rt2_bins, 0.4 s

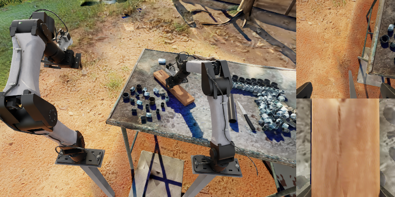R 504 -130 23, 34 29 -90, 59 -80 -4, 76. L 274 355 316, 47 1 -88, 0 -100 -1, 92. Camera -270 -23 745, 66 4 -75, 7 -100 0

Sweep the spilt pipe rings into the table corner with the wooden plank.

0 128 128 128 128 128 128 116 128 128 128 128 128 128 0
